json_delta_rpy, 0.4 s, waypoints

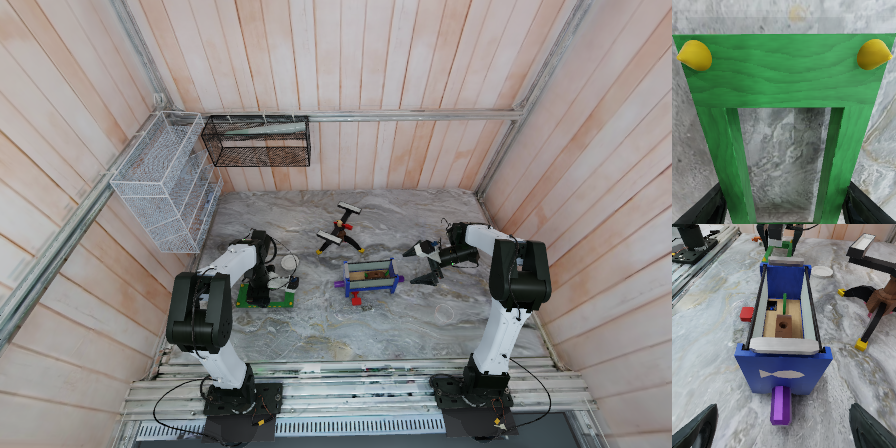R 333 -184 95, -5 90 -43, 100 8 5, 91. L 285 281 32, -3 0 -100, -100 1 3, 77. Camera -117 59 880, 63 -1 -78, -2 -100 0

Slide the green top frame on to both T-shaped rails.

{"right": {"position": {"x": -2.2, "y": -0.9, "z": -5.3}, "rotation": {"roll": 1.5, "pitch": 2.6, "yaw": -0.9}, "grip": 1.00}, "left": {"position": {"x": -2.3, "y": -26.6, "z": 2.3}, "rotation": {"roll": -0.4, "pitch": -1.0, "yaw": 4.5}, "grip": 0.70}}
